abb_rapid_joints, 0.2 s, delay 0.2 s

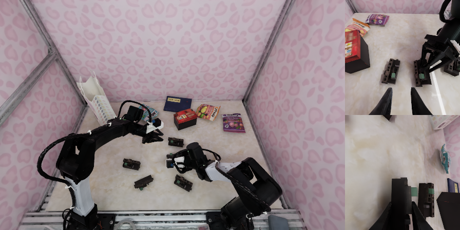R joints 32 87 27 20 -15 -66, 286 -77 43, 49 61 -62, 78 2 63, 30. L joints -23 112 80 -26 51 50, 364 3 128, -1 -84 -54, -100 0 2, 31. Camera -121 -61 880, 65 0 -76, -1 -100 -1
T_ROB_R: MoveAbsJ [31.7,87.1,26.9,20.5,-14.9,-66.0], vmax, fine, tool0;
T_ROB_R: g_MoveTo 30.0;
T_ROB_L: MoveAbsJ [-23.4,111.6,79.7,-25.7,50.9,50.2], vmax, fine, tool0;
T_ROB_L: g_MoveTo 31.2;

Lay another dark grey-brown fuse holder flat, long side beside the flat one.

T_ROB_R: MoveAbsJ [31.3,86.9,26.5,24.3,-15.1,-66.4], vmax, fine, tool0;
T_ROB_R: g_MoveTo 0.0;
T_ROB_L: g_MoveTo 31.9;
